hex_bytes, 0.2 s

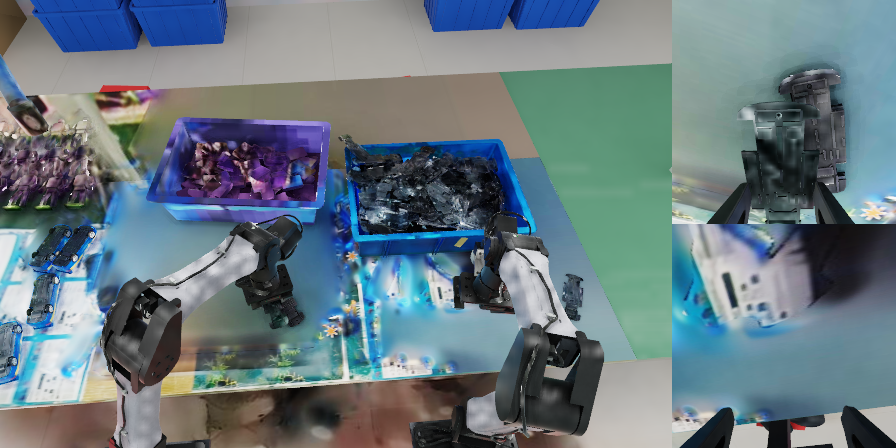R 298 839 355, 0 100 2, 99 0 -12, 75. L -155 877 384, -2 100 -3, 93 3 37, 45. Camera 932, -1 83 56, 100 1 0

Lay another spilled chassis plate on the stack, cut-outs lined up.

897AC08537E77C899932E8088228357FD8037F49F6
